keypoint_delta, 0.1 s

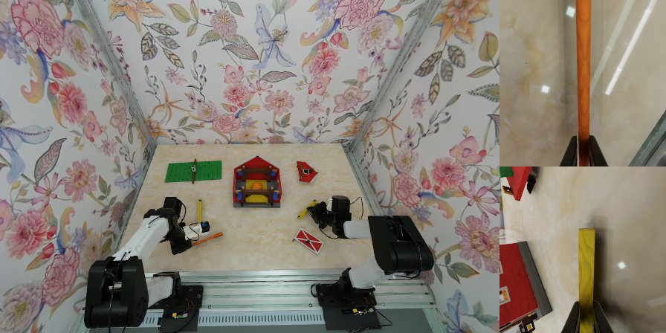R 283 853 468, -38 64 66, 45 76 -47, 10. L -237 831 297, 17 99 1, 39 -6 -92, 8. Camera 872, 1 76 65, 100 -1 0

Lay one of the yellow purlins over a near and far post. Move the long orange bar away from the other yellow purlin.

R499498502498495500488481512 L498506495500500501510499488
